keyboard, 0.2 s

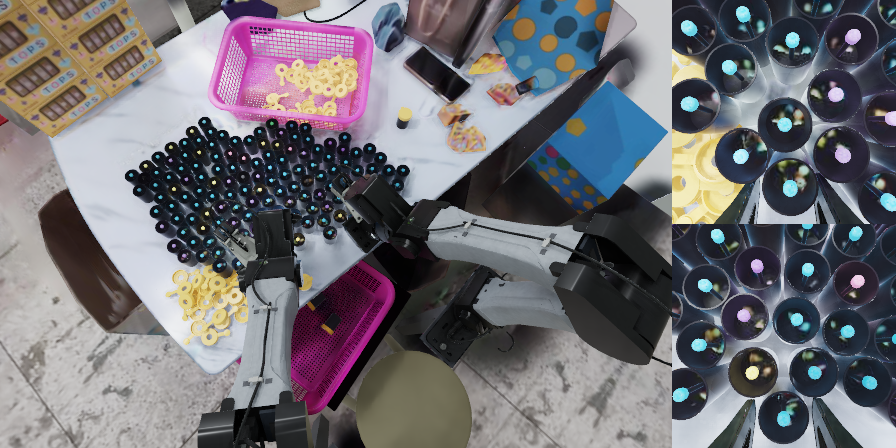R 48 727 246, -33 87 36, 72 -1 69, 42. L -155 734 157, -40 88 26, 58 2 82, 39. Camera 762, 1 95 31, 100 -1 0

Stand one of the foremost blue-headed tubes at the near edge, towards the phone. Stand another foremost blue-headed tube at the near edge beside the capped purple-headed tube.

R> r1 L> x1
